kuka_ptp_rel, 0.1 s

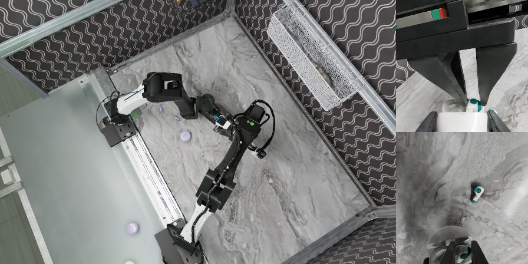R joints 32 130 117 -69 -2 106, 402 -59 88, 9 10 -99, -96 -25 -11, 15. L joints -28 132 55 74 41 19, 405 -28 81, 37 -93 -6, -90 -34 -29, 49. Camera 84 -261 1238, 15 26 -95, 87 -50 0

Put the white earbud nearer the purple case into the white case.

R: PTP_REL {A1 0.12, A2 0.03, A3 -0.08, A4 0.12, A5 0.03, A6 0.14}
R: GRIP(11.0)
L: GRIP(5.6)
